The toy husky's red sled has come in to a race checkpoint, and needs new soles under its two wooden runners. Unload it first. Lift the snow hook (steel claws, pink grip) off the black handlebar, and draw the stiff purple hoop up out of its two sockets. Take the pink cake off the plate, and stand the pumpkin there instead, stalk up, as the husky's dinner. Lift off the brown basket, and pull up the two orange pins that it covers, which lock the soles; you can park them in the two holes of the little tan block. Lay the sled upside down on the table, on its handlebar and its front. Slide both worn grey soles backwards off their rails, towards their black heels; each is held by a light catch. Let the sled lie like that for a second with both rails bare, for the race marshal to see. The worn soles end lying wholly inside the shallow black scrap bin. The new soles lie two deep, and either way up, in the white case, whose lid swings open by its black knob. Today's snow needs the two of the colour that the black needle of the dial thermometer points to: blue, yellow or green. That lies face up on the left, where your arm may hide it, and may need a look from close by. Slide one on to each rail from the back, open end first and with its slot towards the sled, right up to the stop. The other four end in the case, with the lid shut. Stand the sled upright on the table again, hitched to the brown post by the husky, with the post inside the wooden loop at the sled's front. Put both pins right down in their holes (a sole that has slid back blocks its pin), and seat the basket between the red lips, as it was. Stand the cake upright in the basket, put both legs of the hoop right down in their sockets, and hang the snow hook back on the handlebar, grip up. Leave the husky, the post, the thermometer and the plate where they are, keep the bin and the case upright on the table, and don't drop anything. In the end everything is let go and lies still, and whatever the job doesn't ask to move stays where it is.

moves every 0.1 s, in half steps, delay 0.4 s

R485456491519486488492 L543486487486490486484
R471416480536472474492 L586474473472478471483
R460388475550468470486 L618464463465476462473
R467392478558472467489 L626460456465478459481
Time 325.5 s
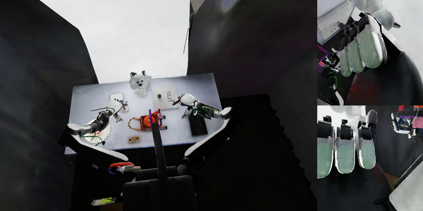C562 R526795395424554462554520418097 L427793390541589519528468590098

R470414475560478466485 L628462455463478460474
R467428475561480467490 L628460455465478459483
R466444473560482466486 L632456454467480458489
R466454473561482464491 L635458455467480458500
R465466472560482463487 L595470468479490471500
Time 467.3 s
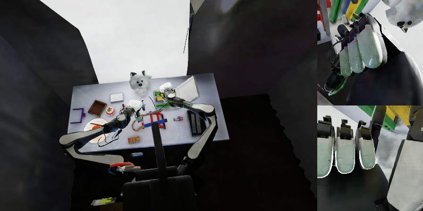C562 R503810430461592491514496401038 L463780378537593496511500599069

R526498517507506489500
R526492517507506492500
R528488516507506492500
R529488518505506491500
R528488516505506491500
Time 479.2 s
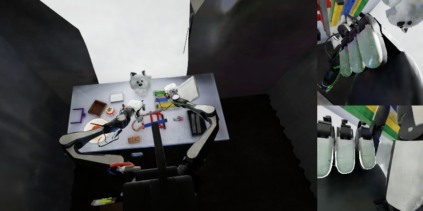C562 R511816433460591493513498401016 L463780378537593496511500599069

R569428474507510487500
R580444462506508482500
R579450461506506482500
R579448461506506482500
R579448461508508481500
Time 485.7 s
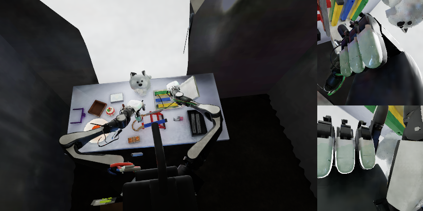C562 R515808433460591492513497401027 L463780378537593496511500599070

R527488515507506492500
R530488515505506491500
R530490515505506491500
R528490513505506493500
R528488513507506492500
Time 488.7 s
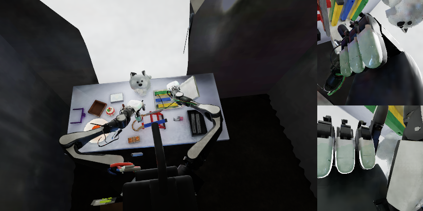C562 R515808433460591492512497401027 L463780378537593496511500599070

R530488515507506492500
R530488515505506491500
R530488515505506491500
R527488515507506492500
R527488515507506492500
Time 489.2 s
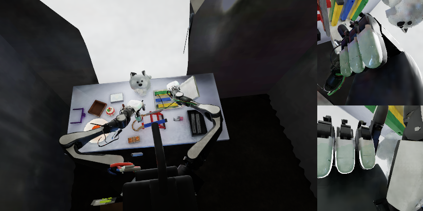C562 R515808433460591492512497401027 L463780378537593496511500599070

R528488516505506491500
R528488516505506491500
R527488515505506493500
R528490513505506493500
R530488515507506492500
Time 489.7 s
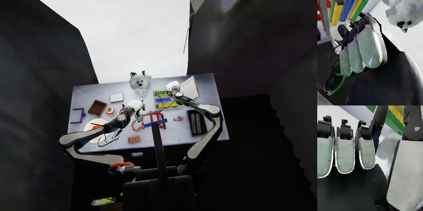C562 R516808433461592492513497401027 L463780378537593496511500599070

R528488516507506492500
R528488516505506491500
R530488515505506491500
R528488513507506492500
R530488515507506492500
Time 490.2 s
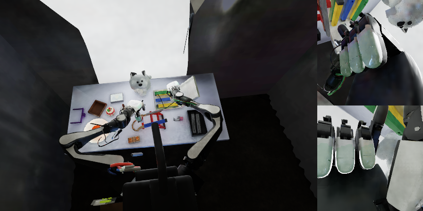C562 R515808433460591492513496401027 L463780378537593496511500599070

R528488516505506491500
R531488516505508491500
R527488515507508492500
R527488515507506492500
R530488515505506491500
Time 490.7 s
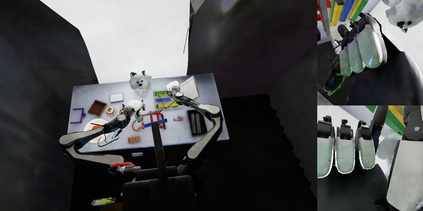C562 R515808433461592492513497401027 L463780378537593496511500599070

R530488515505506491500
R527488515507506492500
R527490515507506492500
R530490515507506492500
R530488515505506491500
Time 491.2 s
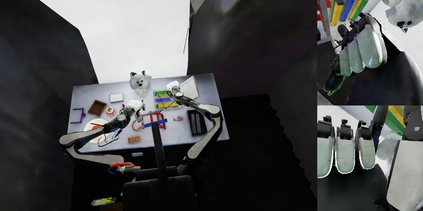C562 R516808433461592492512497401027 L463780378537593496511500599070

R530488515505506491500
R527488515505506493500
R527488515505506493500
R528488516507506492500
R516514513507506492500
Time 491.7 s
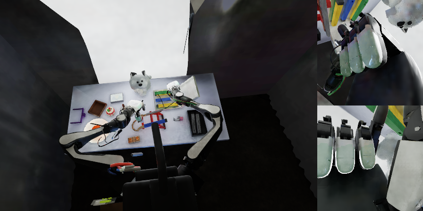C562 R516808433461592492513497401027 L463780378537593496511500599070

R504538512507506492500
R502544509506504488500
R502536509506502488500
R508512514507504492500
R520500515507504492500
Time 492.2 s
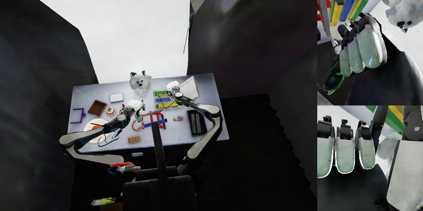C562 R515810433459591493511498401027 L463780378537593496511500599070

R525492516507506492471
R528488519507506492471
R529486518508506491482
R528486519508506491484
R528488519507506492484
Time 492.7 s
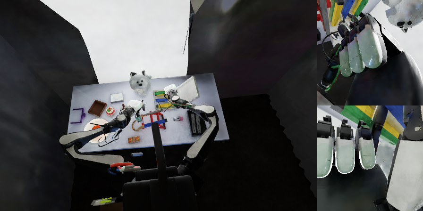C562 R511817432460591492512497401024 L463780378537593496511500599070

R528488519507506492484
R526486517507506492490
R526486517508506491490
R528462516507506492490
R528436516507506492490
R529418518507506492490
R530412519506508495490
R531440516506510495490
R532468515506510495490
R532486515505508493490
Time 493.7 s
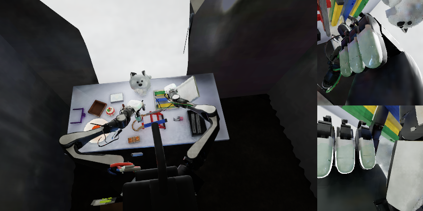C562 R511813431462592491513496401020 L463780378537593496511500599070

R530490512504506492490
R531490514505506491490
R530488515507506492490
R530488515507506492490
R531490514505506491490
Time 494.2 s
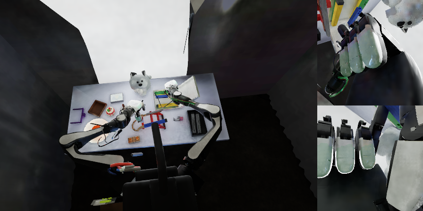C562 R511804432460591492512497401020 L463780378537593496511500599070

R530490512505506491490
R528490513504506492490
R528490513504506492490
R528490513505508493490
R528490513507506492490
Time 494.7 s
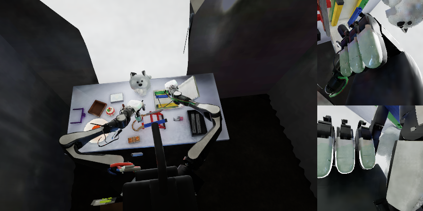C562 R512804432460591493512497401020 L463780378537593496511500599070

R530490515505506491490
R531490514505506491490
R528488513505506491490
R528488513505506491490
R528490513505506493490
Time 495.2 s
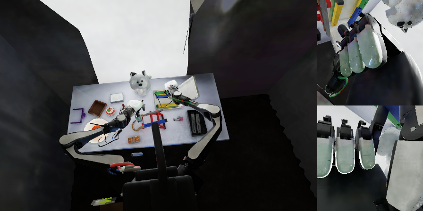C562 R511804432460591492512497401020 L463780378537593496511500599070

R528490513505506493490
R530488515505508491490
R530490515505506491490
R528490513505506491490
R530490515505506491490
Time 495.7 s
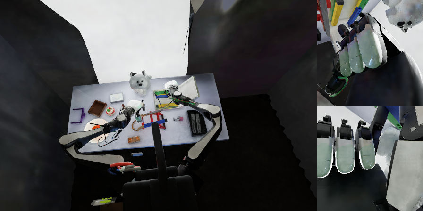C562 R511804432460591492512497401020 L463780378537593496511500599070

R530488515507506492490
R545458492506506488490
R562428469506504482490
R576412455506506482490
R587410452508508481490
R595420446507508479490
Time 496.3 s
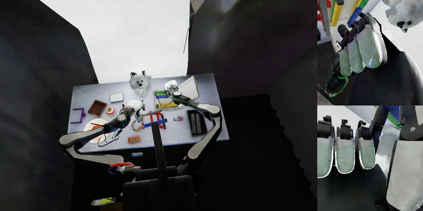C562 R512804431461592492513497401020 L463780378537593496511500599070

R597424442507508479490
R591438444505508481490
R586450447506508482490
R578462454506508482490
R569472458506508482490
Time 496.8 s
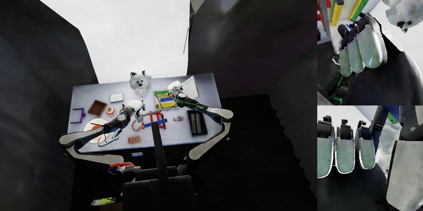C562 R522789418473596492516497401020 L463780378537593496511500599070

R561480464505508483490
R555486469506506485490
R550486476504506486490
R544488488506508488490
R530492496505508491490
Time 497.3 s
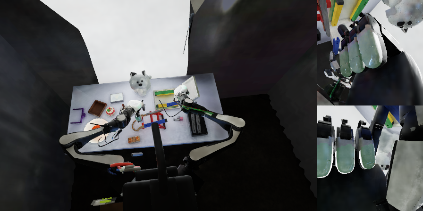C562 R532781405481598493517497401020 L463780378537593496511500599070

R518494501504506492490
R511496501504506492490
R510496503504506492490
R508496501504506492490
R508496504504506492490
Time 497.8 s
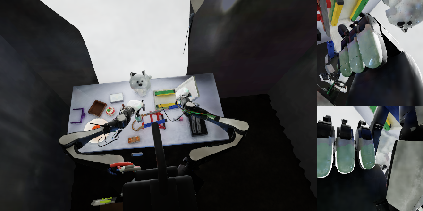C562 R535780400484599495517498401020 L463780378537593496511500599070

R514494504504506492490
R519492505504506492490
R525490506504506492490
R526490507504506492490
R526492507504506492490
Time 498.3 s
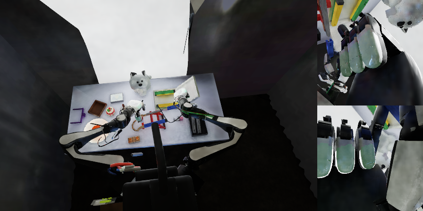C562 R532781399484599495517497401020 L463780378537593496511500599070

R526492507504508492490
R526490507505508491490
R526490507505506491490
R526490507504506492490
R523490507505506493490
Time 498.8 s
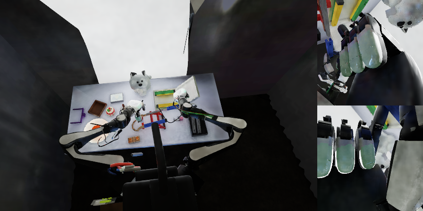C562 R532782399484599494517497401020 L463780378537593496511500599070

R526490507505508493490
R526490507504506492490
R526490507504506492490
R526490507505508493490
R526490507505508493490
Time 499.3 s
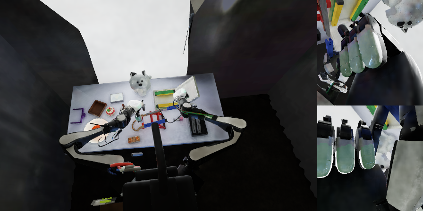C562 R532782399485599494517497401020 L463780378537593496511500599070

R526490507504506492490
R526490507504506492490
R526492507504506492490
R527492509504508492490
R527490509504508492490
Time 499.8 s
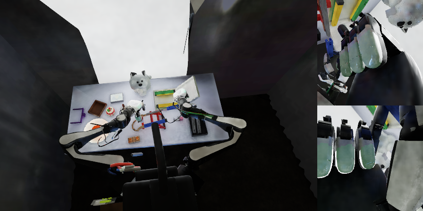C562 R531782399484599494517497401020 L463780378537593496511500599070

R519490508505506493490
R512490506505506493490
R511492507505506491490
R509492508505506491490
R506490508505506493490
R506490508505506493490
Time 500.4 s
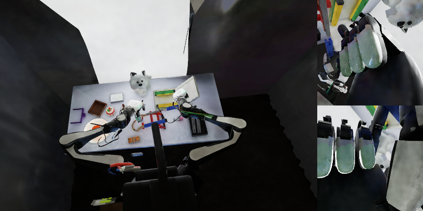C562 R531782399485599494517496402020 L463780378537593496511500599070

R513488507505506493490
R519488508505506493490
R523488510505508493490
R526490510504508492490
R526490510504508492490
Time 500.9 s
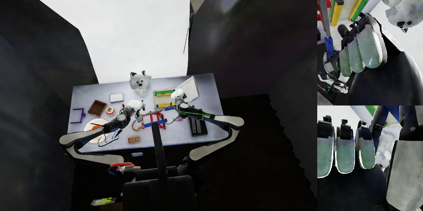C562 R528782398485599494517497402020 L463780378537593496511500599070

R523488510505506493490
R525488509507506492490
R526488510505508493490
R526488510505508493490
R526488510505508493490
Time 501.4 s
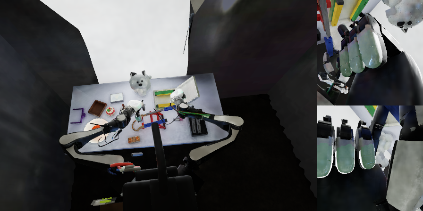C562 R527782398485599493517496402020 L463780378537593496511500599070

R527490509504506492490
R526490510504506492490
R526488510505508493490
R526488510507508492490
R526488510507508492490
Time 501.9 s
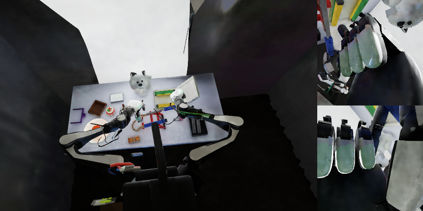C562 R527782398485599494518496402020 L463780378537593496511500599070

R526488510505506493490
R526490507505506493490
R527490509505508493490
R527490509504508492490
R527490509504508492490
